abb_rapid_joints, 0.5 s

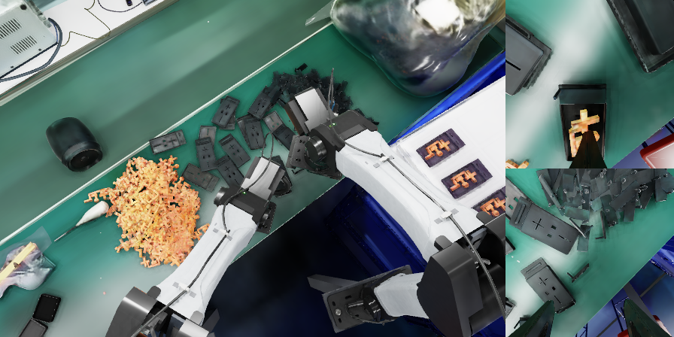R joints 10 96 67 -55 7 43, 318 -193 89, 14 -10 -99, -54 -84 1, 68. L joints -46 111 70 -44 -1 -13, 257 -29 23, 9 -6 -99, -54 -84 1, 1. Camera 152 -2 779, 27 -8 -96, -31 -95 0
T_ROB_R: MoveAbsJ [10.4,95.6,67.5,-54.8,7.1,42.5], vmax, fine, tool0;
T_ROB_R: g_MoveTo 67.5;
T_ROB_L: MoveAbsJ [-45.8,110.6,70.5,-43.8,-1.1,-13.2], vmax, fine, tool0;
T_ROB_L: g_MoveTo 0.8;

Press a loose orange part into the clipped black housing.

T_ROB_R: g_MoveTo 68.0;
T_ROB_L: MoveAbsJ [-45.4,109.0,71.5,-47.3,-1.1,-13.2], vmax, fine, tool0;
T_ROB_L: g_MoveTo 1.7;
